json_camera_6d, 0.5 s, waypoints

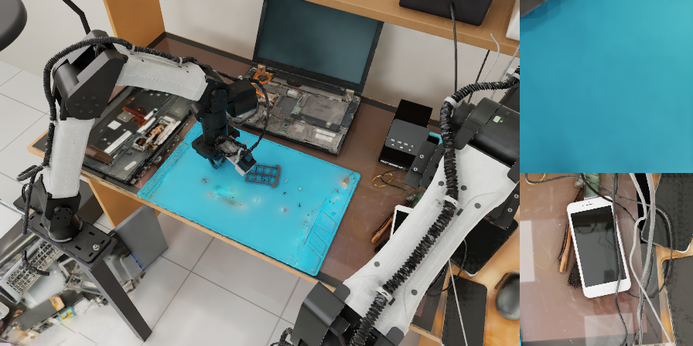R 291 28 617, 23 23 95, 85 42 -31, 94. L -103 -28 1026, -1 62 79, -65 60 -48, 21. Camera 809, 0 -61 -79
{"right": {"position": [0.291, 0.028, 0.617], "rotation": [0.471, -0.877, 0.098, 0.851, 0.422, -0.312], "gripper": 0.094}, "left": {"position": [-0.103, -0.028, 1.026], "rotation": [0.764, 0.514, -0.390, -0.645, 0.598, -0.476], "gripper": 0.021}}

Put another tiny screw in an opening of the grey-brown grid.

{"right": {"position": [0.291, 0.028, 0.617], "rotation": [0.471, -0.877, 0.097, 0.851, 0.423, -0.312], "gripper": 0.094}, "left": {"position": [-0.103, -0.030, 1.025], "rotation": [0.764, 0.510, -0.395, -0.645, 0.604, -0.468], "gripper": 0.000}}
